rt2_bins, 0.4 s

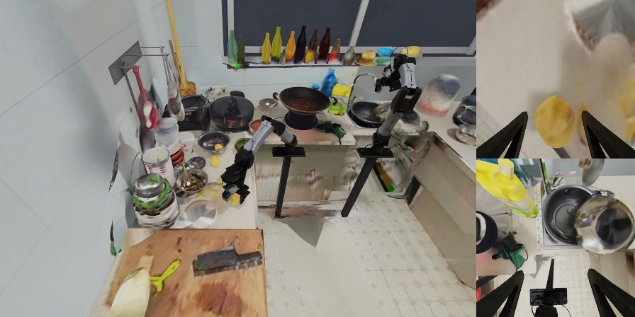R 268 -328 310, 45 -1 -89, -2 -100 0, 92. L -405 617 29, -26 18 -95, 57 83 0, 80. Camera -1185 580 1019, 74 2 -67, 2 -100 -1

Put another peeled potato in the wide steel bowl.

0 128 128 128 128 128 128 0 128 128 128 128 128 128 31
